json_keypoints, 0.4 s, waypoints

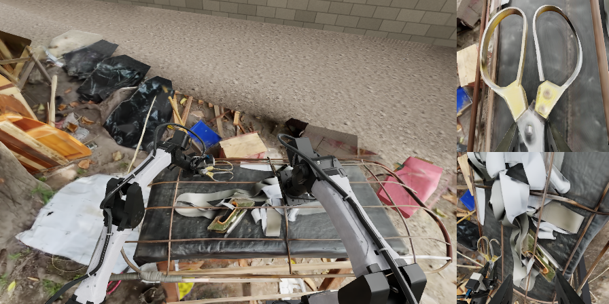R 313 -259 207, 34 6 -94, -93 -15 -34, 39. L 537 29 26, 17 -57 -81, -98 -1 -20, 29. Camera -70 -59 830, 67 -3 -74, -2 -100 2
{"right": {"points": [272.9, -265.7, 319.4, 340.7, -254.5, 216.8, 285.9, -263.2, 196.6]}, "left": {"points": [517.0, 96.5, 123.0, 513.4, 28.4, 21.3, 561.4, 28.7, 31.2]}}

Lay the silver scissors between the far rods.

{"right": {"points": [272.8, -265.7, 319.5, 341.1, -254.4, 217.0, 285.5, -263.3, 196.5]}, "left": {"points": [512.6, 96.2, 120.9, 521.9, 28.4, 21.8, 541.6, 28.7, 25.5]}}
